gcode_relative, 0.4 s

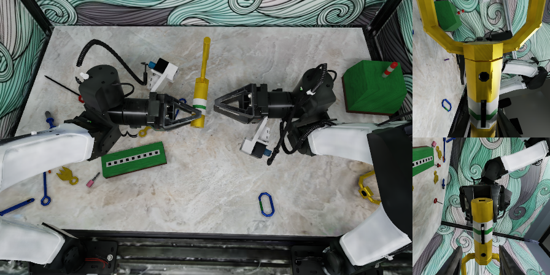R 298 -35 215, -4 100 4, -31 -5 95, 42. L 275 21 213, -2 -100 -6, -33 -5 94, 28. Camera -2 -18 698, 42 3 -91, 2 -100 -2

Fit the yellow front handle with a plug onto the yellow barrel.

T1 G91 G1 X0.4 Y-0.1 Z-0.1 A0.0 B-0.2 C0.1 S41.2
T2 G91 G1 X0.3 Y-0.3 Z0.1 A0.2 B0.2 C0.3 S0.0
